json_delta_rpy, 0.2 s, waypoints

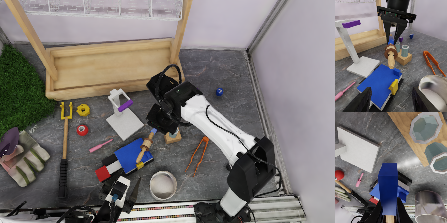R 283 -63 135, -2 27 -96, -47 -85 -23, 17. L 120 25 142, 87 -46 -19, -48 -88 -5, 55. Camera 5 -6 865, 42 -13 -90, -6 -99 11

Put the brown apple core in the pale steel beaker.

{"right": {"position": {"x": 0.0, "y": 0.0, "z": 0.1}, "rotation": {"roll": 0.0, "pitch": -0.1, "yaw": 0.0}, "grip": 0.00}, "left": {"position": {"x": 8.4, "y": -6.8, "z": 10.2}, "rotation": {"roll": -4.0, "pitch": -0.8, "yaw": 2.0}, "grip": 0.62}}
